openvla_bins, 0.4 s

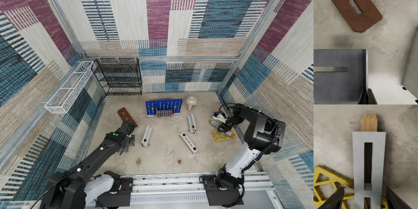R 498 182 846, -14 54 83, 75 -49 44, 61. L -187 247 743, -2 32 95, 100 -2 3, 3. Camera 799, -1 -63 -77

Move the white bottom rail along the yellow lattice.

128 128 128 128 128 128 168 148 102 121 160 115 113 0
